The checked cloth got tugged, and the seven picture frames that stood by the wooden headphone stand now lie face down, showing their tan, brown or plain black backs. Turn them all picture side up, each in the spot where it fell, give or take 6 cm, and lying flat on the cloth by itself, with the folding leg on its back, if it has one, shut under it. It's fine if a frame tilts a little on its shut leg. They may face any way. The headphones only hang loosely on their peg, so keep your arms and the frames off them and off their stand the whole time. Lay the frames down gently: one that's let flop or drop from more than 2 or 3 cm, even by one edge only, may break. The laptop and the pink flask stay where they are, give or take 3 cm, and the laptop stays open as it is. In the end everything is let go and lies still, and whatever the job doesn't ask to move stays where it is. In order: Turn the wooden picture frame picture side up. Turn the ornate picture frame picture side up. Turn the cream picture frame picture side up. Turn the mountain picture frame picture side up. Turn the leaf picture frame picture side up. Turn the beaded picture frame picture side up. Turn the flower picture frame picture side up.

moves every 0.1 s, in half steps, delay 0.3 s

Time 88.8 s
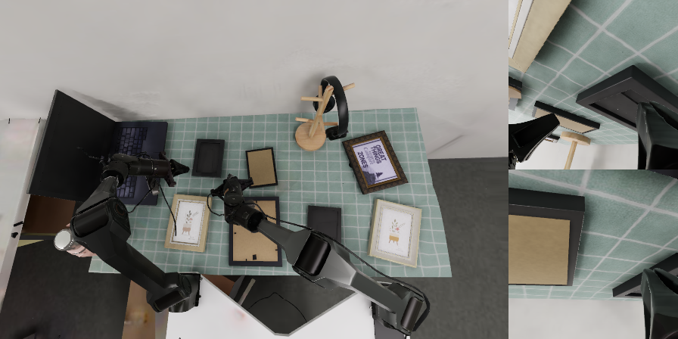C573 R459713305482578560404501471000 L419711314563576514456521587000

R478488503503494508500 L487514494494496502500
R480488502503496508500 L490514495495496504500
R480488502503496508500 L490514495497496503500
R480488502503496508500 L490512495
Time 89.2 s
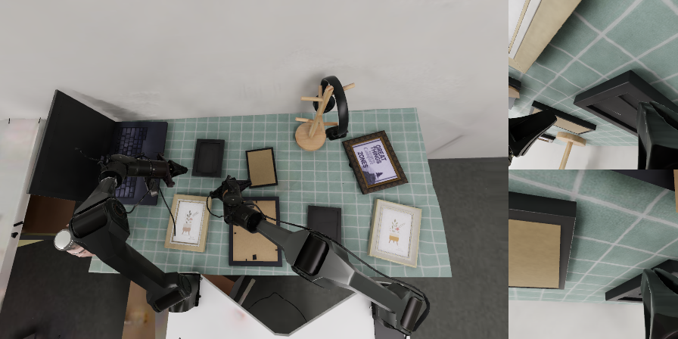C573 R458714304481578559405501468000 L418711314563577514454522586000

R482490504502496506500 L492512496
R488492502 L495510497
R494496502 L497508497
L499506498
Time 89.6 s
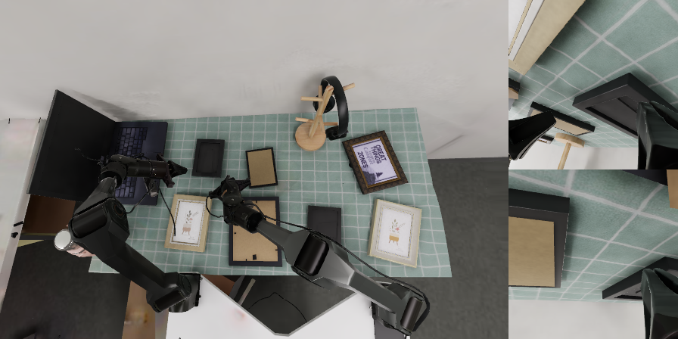C573 R456713305478578559406499467000 L417712313562577514452522585000

L499504498
hold
hold
hold
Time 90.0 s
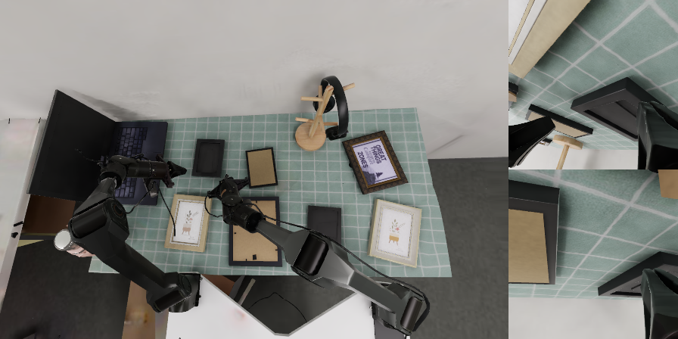C573 R456713305478577559406499466000 L417713313561578515452522585000

hold
L504518513
L509538527
L516542529
L525532525
L540514514505500496500
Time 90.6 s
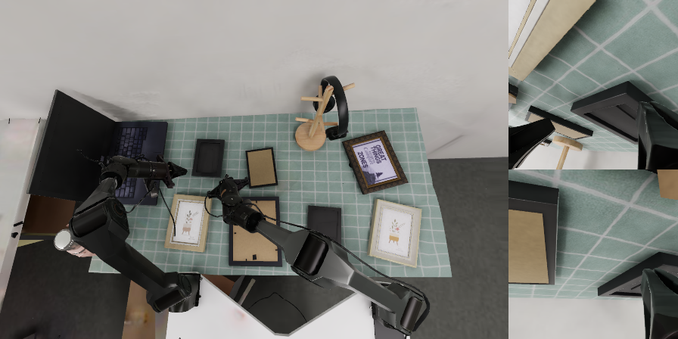C573 R455713305477577559406499466000 L417716313561578513452524584000

L551502502506502494500
L563498488505502490500
L571498479505504490500
L572498476505504490500
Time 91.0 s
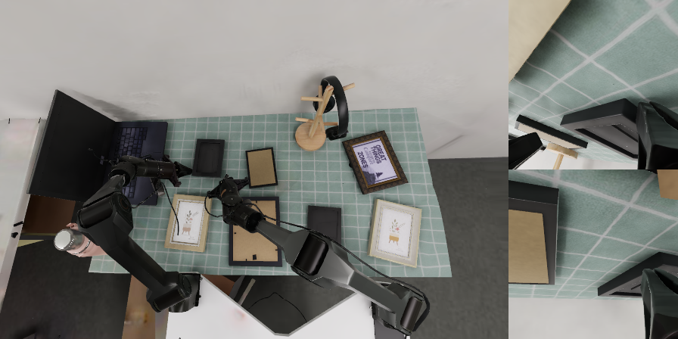C573 R455713305477577559406499466000 L421720315562577514451524584000

L570498475504504492500
L551488481504504494514
L531476486505504496508
L521454514503502497524
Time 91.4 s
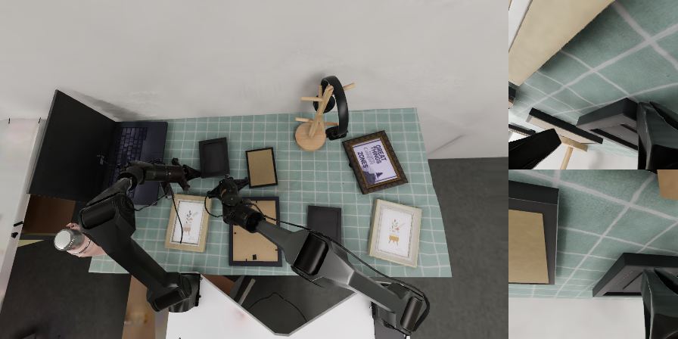C573 R455713305477577559406499466000 L431720311566573515452526584000

L518436542504502499519
L526432567504502499539
L532436578506502498529
L533446573503502497516
